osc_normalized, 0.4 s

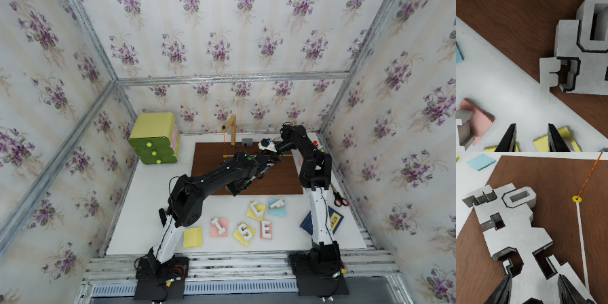R 474 -141 88, -9 81 -59, 99 11 0, 45. L 288 12 104, 17 22 -96, 62 -79 -7, 32. Camera -124 35 866, 64 0 -77, -2 -100 -2

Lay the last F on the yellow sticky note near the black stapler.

[0.000, 0.000, 0.002, 0.010, -0.001, 0.000, 0.04, -0.001, 0.000, -0.008, 0.002, 0.006, -0.003, 0.32]
